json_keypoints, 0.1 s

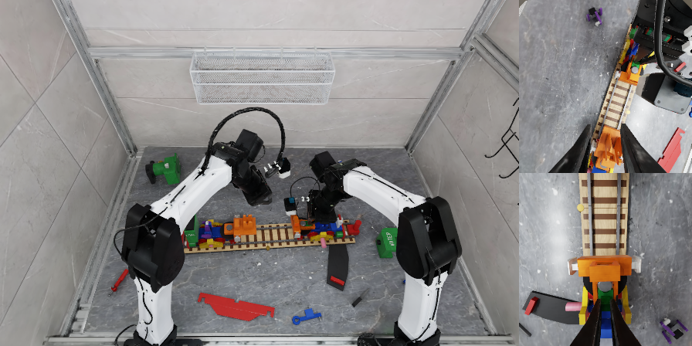R 348 -103 97, 0 27 -96, 100 8 2, 12. L 376 41 185, 16 -45 -88, -92 -39 2, 36. Camera -120 65 888, 64 -1 -77, 0 -100 1
{"right": {"points": [348.5, -134.6, 213.0, 332.6, -103.7, 97.0, 364.2, -101.3, 97.6]}, "left": {"points": [356.7, 94.7, 290.7, 350.5, 30.4, 185.8, 402.0, 51.9, 184.4]}}

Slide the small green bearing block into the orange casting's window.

{"right": {"points": [349.6, -129.9, 210.4, 337.6, -100.1, 94.3, 357.5, -98.6, 94.4]}, "left": {"points": [356.9, 94.7, 290.8, 350.9, 30.7, 185.8, 401.6, 51.7, 184.4]}}
